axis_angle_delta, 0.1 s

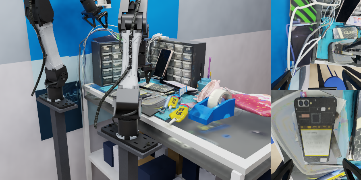R 310 26 69, 0 0 -100, 98 -18 0, 93. L 285 270 312, 49 -2 -87, -3 -100 1, 93. Camera -499 -768 405, 67 68 -31, 71 -70 0

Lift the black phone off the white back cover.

right position: -0.2 0.1 -2.2; rotation: 0.22 -0.97 0.03 0.9
